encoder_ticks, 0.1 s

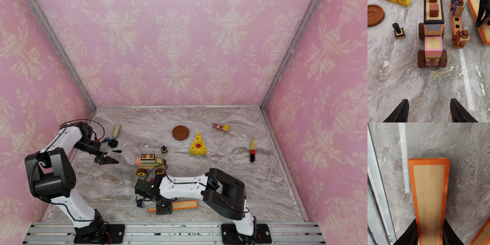R joints 73 113 77 -55 0 -21, 104 32 17, 0 -2 -100, 100 7 -1, 31. L joints 15 104 78 -78 43 112, 301 269 123, 0 -70 -71, -100 1 -1, 55. Camera -114 -57 872, 64 1 -77, 0 -100 -1
2880,3336,2925,1428,2049,1805,31,2222,3228,2930,1159,2537,3317,55

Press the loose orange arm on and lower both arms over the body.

2872,3302,2999,1332,2051,1814,21,2222,3228,2930,1159,2537,3317,55
